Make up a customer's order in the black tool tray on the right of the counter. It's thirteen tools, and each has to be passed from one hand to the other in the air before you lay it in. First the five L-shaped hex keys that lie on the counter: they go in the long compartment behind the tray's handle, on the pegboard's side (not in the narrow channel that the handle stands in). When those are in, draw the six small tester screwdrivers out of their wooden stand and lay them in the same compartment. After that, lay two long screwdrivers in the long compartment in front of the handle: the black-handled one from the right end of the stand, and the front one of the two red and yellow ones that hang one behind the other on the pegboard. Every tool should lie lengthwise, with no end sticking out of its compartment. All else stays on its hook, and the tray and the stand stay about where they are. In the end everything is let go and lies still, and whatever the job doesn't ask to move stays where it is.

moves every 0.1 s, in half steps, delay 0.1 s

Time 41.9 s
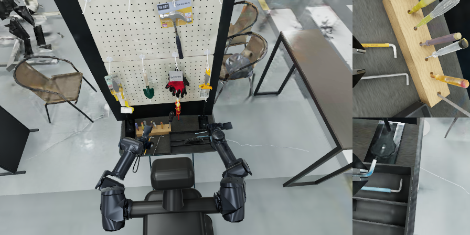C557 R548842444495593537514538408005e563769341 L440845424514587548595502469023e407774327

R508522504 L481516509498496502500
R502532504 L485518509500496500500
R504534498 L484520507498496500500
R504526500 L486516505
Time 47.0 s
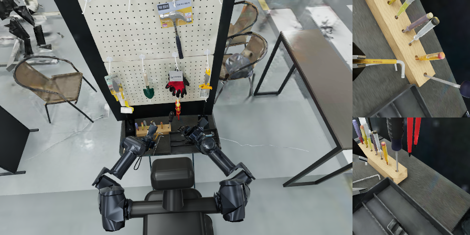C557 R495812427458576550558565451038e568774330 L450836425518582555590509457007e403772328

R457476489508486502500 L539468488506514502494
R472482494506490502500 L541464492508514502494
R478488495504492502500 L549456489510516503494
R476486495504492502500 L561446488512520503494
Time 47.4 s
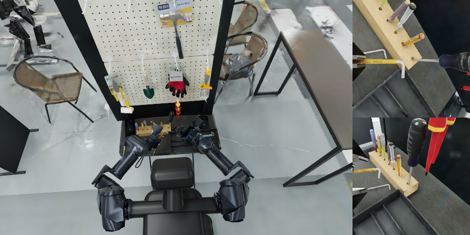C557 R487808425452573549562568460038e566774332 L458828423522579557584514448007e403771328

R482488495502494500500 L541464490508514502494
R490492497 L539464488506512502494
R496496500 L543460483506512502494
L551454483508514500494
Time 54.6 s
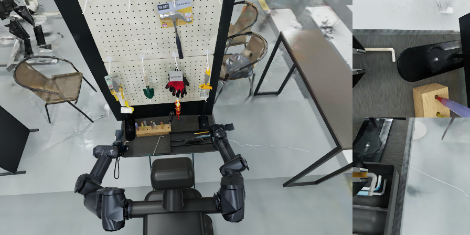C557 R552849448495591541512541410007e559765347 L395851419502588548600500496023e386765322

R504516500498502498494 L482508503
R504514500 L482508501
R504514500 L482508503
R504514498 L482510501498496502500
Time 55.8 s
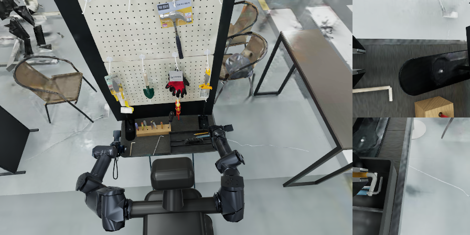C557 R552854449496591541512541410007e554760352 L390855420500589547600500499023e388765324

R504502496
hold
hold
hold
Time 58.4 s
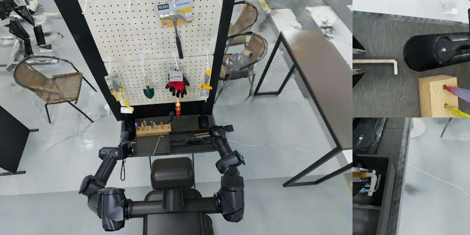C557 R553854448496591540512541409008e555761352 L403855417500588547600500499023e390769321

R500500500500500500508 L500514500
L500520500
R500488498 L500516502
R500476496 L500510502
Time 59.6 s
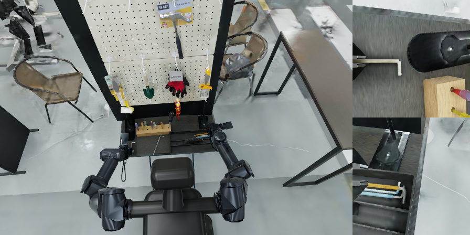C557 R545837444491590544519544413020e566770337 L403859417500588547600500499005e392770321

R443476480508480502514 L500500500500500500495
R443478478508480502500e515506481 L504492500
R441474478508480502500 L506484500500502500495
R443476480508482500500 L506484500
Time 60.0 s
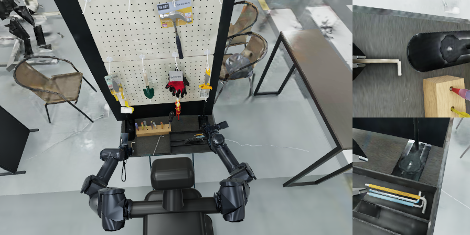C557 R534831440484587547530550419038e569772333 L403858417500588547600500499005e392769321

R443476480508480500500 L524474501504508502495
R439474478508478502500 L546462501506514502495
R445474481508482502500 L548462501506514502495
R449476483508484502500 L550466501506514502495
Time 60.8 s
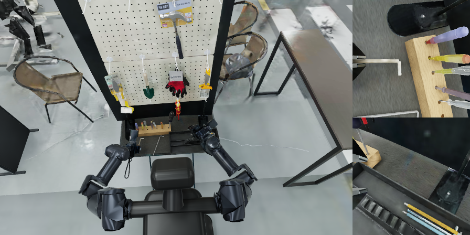C557 R513821433470581551547559435038e570773330 L420845418507584553598504482005e390769319

R453478485508484502500 L554470499506516504495
R443474482508482502500 L568458506508520502495
R461484488506488500500 L548470505506514500495
R461480488506488500500 L544470505506512502495
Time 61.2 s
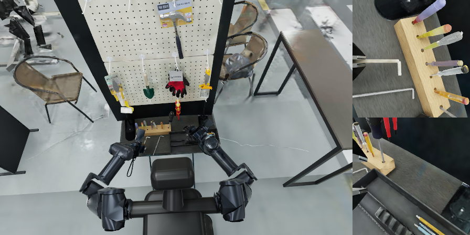C557 R504817430464578551553562442038e570773330 L431839418511583555596507471005e390769320

R449474485508484502500 L554466503508516504495
R441470484508480502500e484504503 L568458506508520502495
R459478489506486502500e486504501 L546470503506514502495
R464478492506490502500 L546470505506512502495e513504509
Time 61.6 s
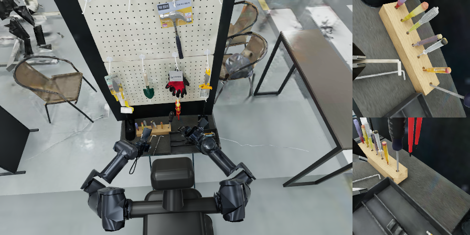C557 R494812427457575550559565452038e568774330 L442832419515580558591511461005e392769323

R461478490506488502500 L556466503506516502495e517504513
R449474487508484502500 L570456506508520500495
R462480492506488502500 L544468507508512502495
R474486494504492502500 L546470505506512502495
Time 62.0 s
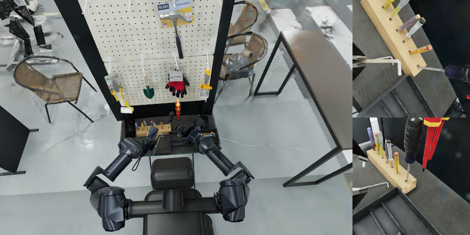C557 R488809425453573549561567459038e567774331 L451826419520578559587514453005e394769325

R480490495504494502500 L556466501506516502495
R478488495504494502500 L568456506510520503495
R482492497 L546470505506514502495
R488494499 L544468499504512502495
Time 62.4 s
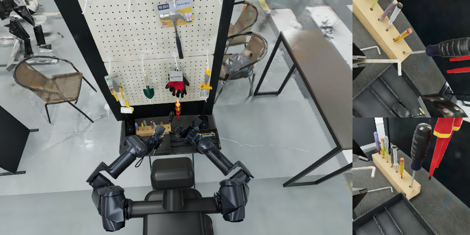C557 R485807424450572549562569462038e566774332 L462820420525576560581518444005e397768329

R492496500 L548462495506512502495
R494496500 L552458497508512500495
R494496500 L536472498504508500495
R496498500 L524476493
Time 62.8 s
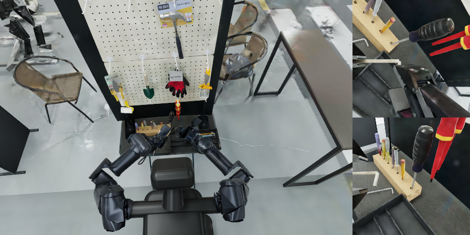C557 R484807424450572549562569463038e566774332 L471814419528574561576521439005e400767332

L519476489
L519476489502502500495
L515482491
L513486491
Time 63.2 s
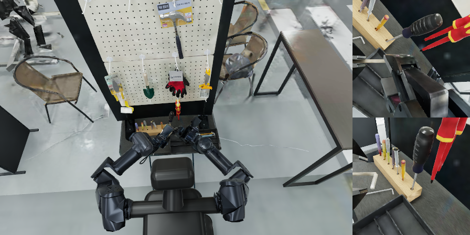C557 R484807424450571549562569463038e566774332 L474810417529574561575522438005e402767333

L510488493
L510488493
L508488493e498492508
L508488493e496490508
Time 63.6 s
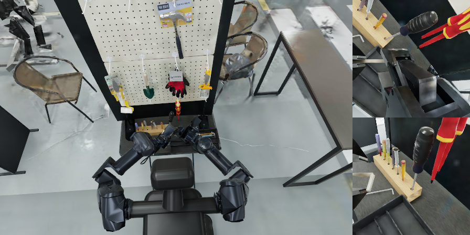C557 R484806424450571549562569463038e566774332 L477808415529574561575522438005e403768334

L502490500
L502494502
hold
hold
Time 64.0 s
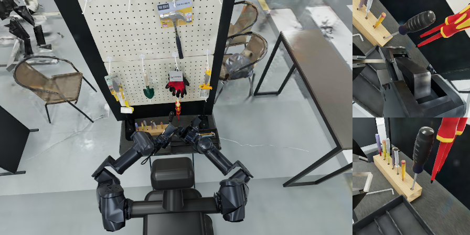C557 R484806424450571549562569463038e566774332 L477806415529574561575522438005e403767335

hold
hold
R500500500500500500462
R500500500500500500462
R500500500500500500475
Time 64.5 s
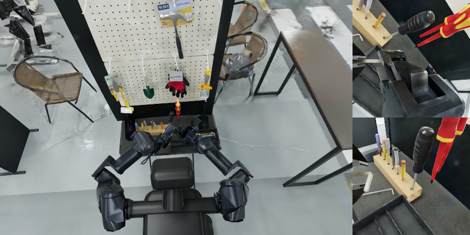C557 R484806424450571549562569463015e566774332 L477806415529574561575522438005e403767335

R500500500500500500495
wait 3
L500500500500502500519
L500500498500502500519
R511498511498504498496 L498492498500500500515
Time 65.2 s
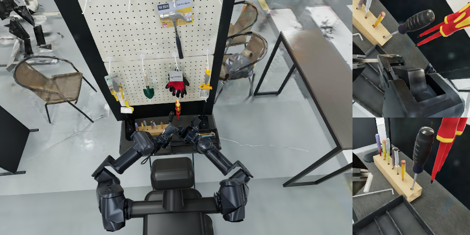C557 R484806424450571549562569463005e566774332 L477806415529574561575522437019e403767335

R521498519496508498496 L498484494500500500505
R544506529492516498496 L496488496498498498500
R562516532490522497496 L492498498496496498500e490490505
R556518528492520500496 L490504497e486488507
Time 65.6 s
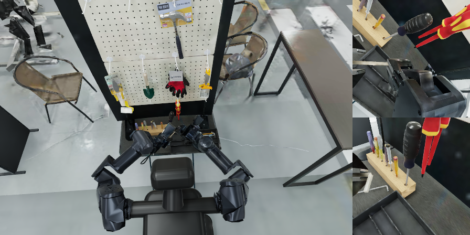C557 R489807428454574550560567456005e566773333 L477804414529574560576521438023e402766335

R557526520492518498496 L481516509496494500500
R563536516490520497496 L479530509494490500500
R571542518488522497496 L477538509492490500500
R547530511492514498496 L488526503494494498500e492496500
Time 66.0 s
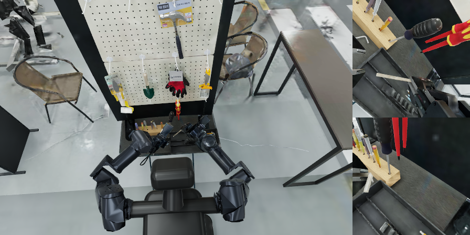C557 R502813433463577551553563443005e567773332 L473809415526577559579518442023e401765335

R548526509492514498496 L484530507494494498500
R559534514490518497496 L477542513494492500500
R571540516488522497496 L473550514492488500500
R548528509492514498496 L484536505494492500500
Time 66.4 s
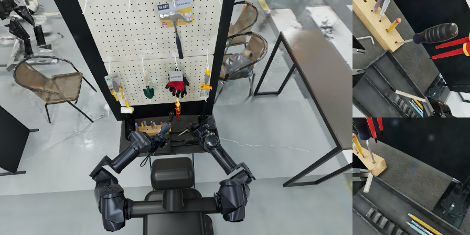C557 R511817435469580551548560436005e568773331 L470814418524578558582515445023e400765335

R548526509494514498496 L484536505494494498500
R559534514490520497496 L479542511492492498500
R571540516488522497496 L473554510490490499500
R543524511494514498496 L486534505494494498500
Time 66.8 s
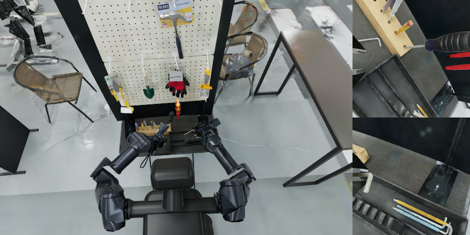C557 R521823438476583550541555427005e568773332 L466822420522580555586511450023e401766334

R543520513494514498496 L484534505494492498500
R555530515492518500496 L479544511494490498500
R569534518490522499496 L473552510492490500500
R543520513494514500496 L484534505494494500500
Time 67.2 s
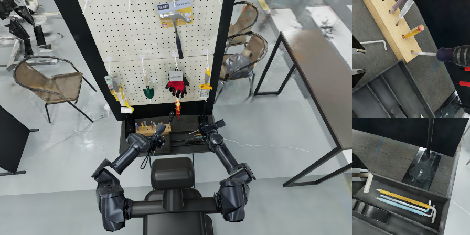C557 R531829441483586547532551420005e568772333 L462830422520582553589508455023e403767334

R541520513494514498496 L486532507494494500500
R555528515492520498496 L481540511494490498500
R567534518490522497496 L475548513492488498500
R543520515494514500496 L484534507494494498500
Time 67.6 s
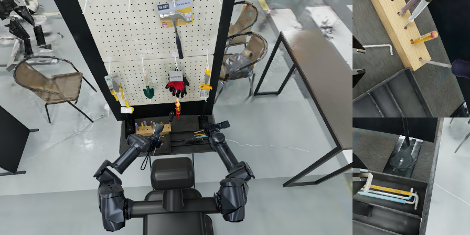C557 R543836443491589544522545413005e566771337 L458839424517585550592504461023e405768335

R537526514496512500496 L481534509494494500500
R541540515494514500496 L479542513494490500500
R543546511492514498496 L479546511494490500500
R523522509496508500496 L488526505496496498500
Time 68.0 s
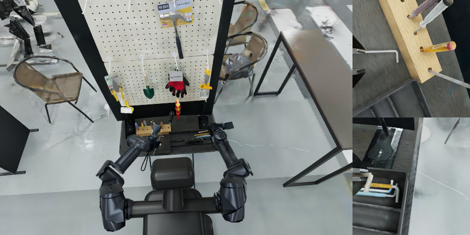C557 R551843446495591541514541410005e564768341 L455847426515587547594502466023e408768336

R508522504 L490518505496498498500
R504530504 L490520507498496500500
R504534500 L492520505
R504526502498502498496 L496516504498498500500
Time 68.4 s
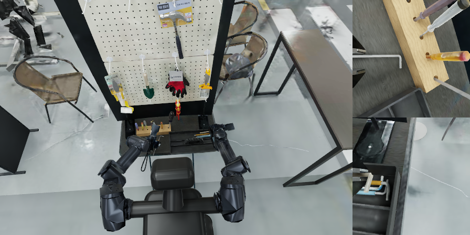C557 R552847447495591541513541410005e561766344 L453850427515588546595501468023e410768337

R504520502 L494514504
R500516502 L494510504
R502514500 L494510502498498500500
R504514500 L496510504
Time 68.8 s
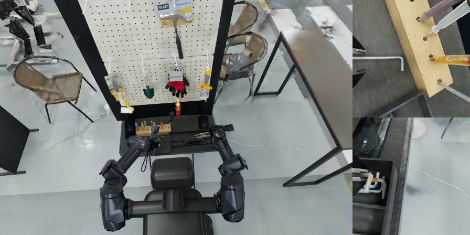C557 R552852447496591541513541410005e558764348 L452853427514588545595501470023e412767338

R504514500 L496508506
R504512500 L496508504
R502506500 L498504502
hold
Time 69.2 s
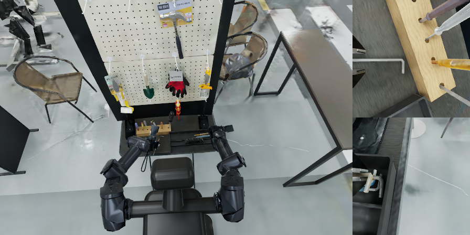C557 R553854448496591541513541410005e556763350 L451855428514588545595500470023e413767339

hold
hold
hold
R500502500500502500514 L498504502
R500500500500502500513 L498510502500498500500
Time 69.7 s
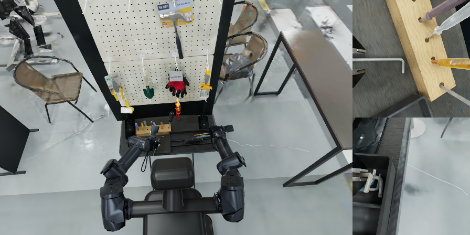C557 R553854448496591541513541410006e556762350 L451855428514588545595500470023e413767339

R500500500500500500509 L498516500
L498518500
R504484496 L498516500
R502466494 L500512500
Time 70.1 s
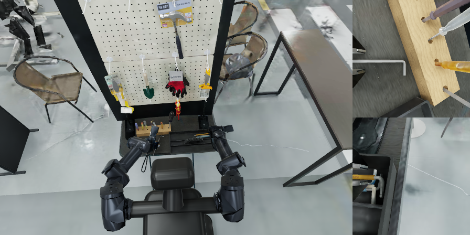C557 R552853448496591540513540409016e557763349 L451858428514588545596500471023e414767339

R493452488502498502500 L502506500500500500494
R483444479502494502500 L500504500500500500494
R483450483504494502500
R467462482506488502500 L500502500500500500481
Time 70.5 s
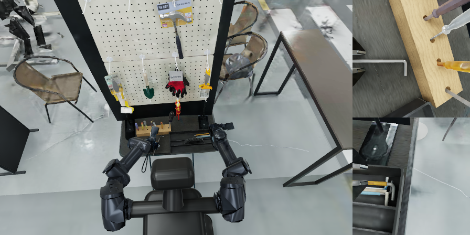C557 R550843446495591541515542410016e563768341 L451859428514588545596500471019e415767340

R449466477508482502500 L500500500500500500481
R439466474508480502500 L500500500500500500491
R463482482504488500500
R463484484506486500522 Le494492508
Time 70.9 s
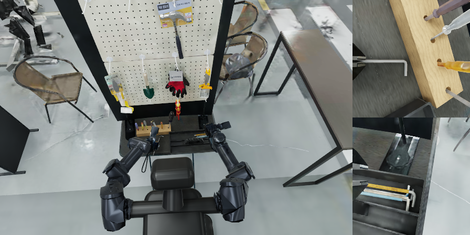C557 R541835442488588545523547415016e567771335 L451859428513588545596500471004e415767340

R449476481508482500522 Le494492508
R437472476508478502514 L494500502
R455482481506484502500
R457482481506486500500 L502496496
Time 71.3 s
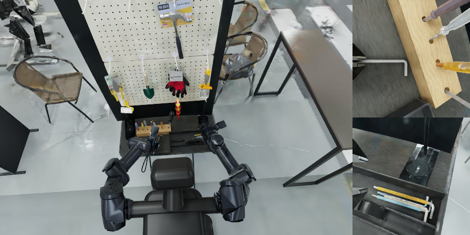C557 R530829439481585548534552421037e568773332 L451859429513588545596501471004e414766340

R445474481508482500500 L504492496
R433470478508478502500 L502488500
R457480483506486502500 L502490500
R457480483506486502500 L508478496504506500496
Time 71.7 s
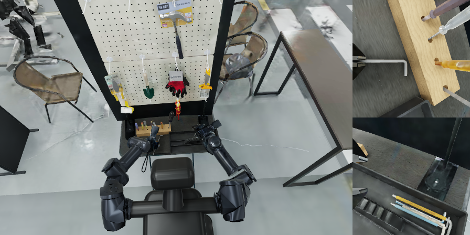C557 R520824436475583550542556428037e569774330 L451857428513588545596500471004e413766340

R445476481508480500500 L514464493506510500496
R435470478510478503500 L519458491506510500496
R457478485506486502500 L512472493504506500496
R457478483506486500500 L519466491506510500496
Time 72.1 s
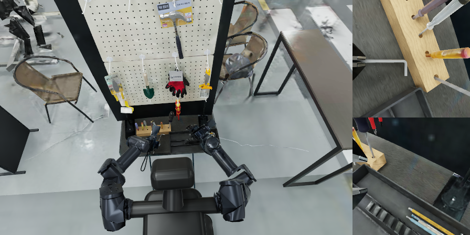C557 R510819433467580551549560437037e569774329 L454850427515587548594503466004e409766338

R443472480508482500500 L525454487510514503496
R433466478510478503500 L533444488512516503496
R453474487508484502500 L525464487506512502496
R453474487508484502500 L525462485506512502496
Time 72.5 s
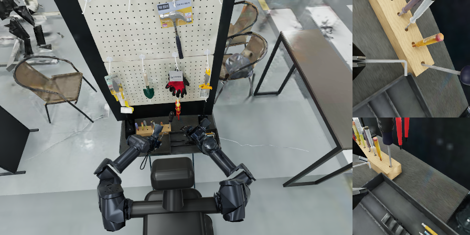C557 R499814429461577551556564447037e568774330 L458841426518584552590507458004e404766337

R443470484508482502500 L529450486510516503496
R433464480510478503500 L535440486514520501496
R457476489508486502500 L521464489508512502496
R472484494504492502500 L521462489508512502496
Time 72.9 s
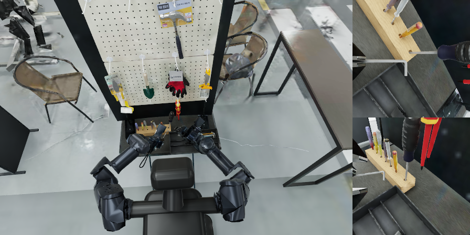C557 R489809426453573549561567458037e567774331 L463831424522580556586512450004e400764336

R474486492504492502500 L531448484510516503496
R472484492504492502500 L535440486512518503496
R482488495 L535442482510516503496
R492494498 L531446480508514502496
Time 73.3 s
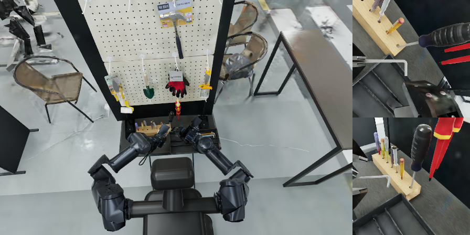C557 R485807424450572549562569462037e566774332 L468821422526576559580518442004e398763336

R496498498 L531452480506512500496
L519470487504508500496
L517478485
L515482483
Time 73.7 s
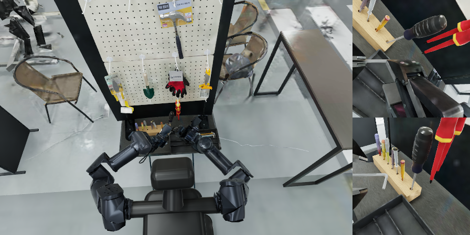C557 R484806424450571549562569463037e566774332 L473812419528574561576522438004e397761337

L519482483
L517486485
L515490485
L513492487500502500496
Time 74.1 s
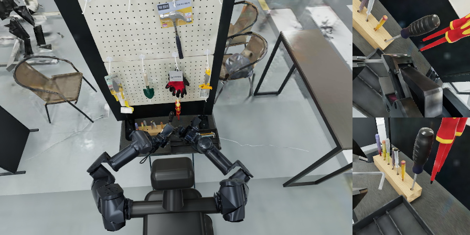C557 R484806424450571549562569463037e566774332 L475808417529574561576522438004e398761338

L513492487
L515492485
L513494487
L509498489
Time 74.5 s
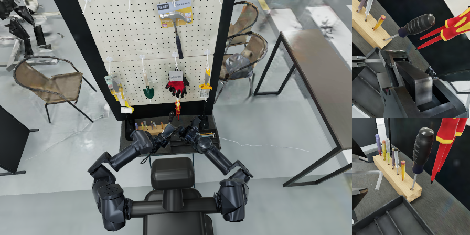C557 R484806424450571549562569463037e566774332 L476806416528573562575522438004e398762338

L507502490
L506504492
L506504492
L504504492
L504504492
